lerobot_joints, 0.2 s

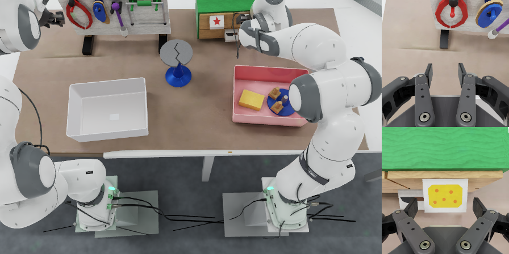R joints 15 15 -6 -112 -7 154 15, 709 -278 139, 48 2 -88, 4 -100 0, 88. L joints 3 -27 1 -128 -2 131 4, 527 483 343, 49 4 -87, 8 -100 0, 44. Camera -192 -12 1110, 38 1 -92, 0 -100 -1
{"right_j1.pos": 14.9, "right_j2.pos": 15.0, "right_j3.pos": -5.6, "right_j4.pos": -111.6, "right_j5.pos": -6.8, "right_j6.pos": 153.8, "right_j7.pos": 14.9, "right_grip.pos": 100, "left_j1.pos": 3.0, "left_j2.pos": -27.5, "left_j3.pos": 1.3, "left_j4.pos": -128.4, "left_j5.pos": -1.5, "left_j6.pos": 131.1, "left_j7.pos": 3.6, "left_grip.pos": 50}

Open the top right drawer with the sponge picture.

{"right_j1.pos": 14.7, "right_j2.pos": 15.3, "right_j3.pos": -5.6, "right_j4.pos": -111.3, "right_j5.pos": -6.7, "right_j6.pos": 153.1, "right_j7.pos": 14.6, "right_grip.pos": 100, "left_j1.pos": 3.0, "left_j2.pos": -27.5, "left_j3.pos": 1.3, "left_j4.pos": -128.4, "left_j5.pos": -1.5, "left_j6.pos": 131.1, "left_j7.pos": 3.6, "left_grip.pos": 50}
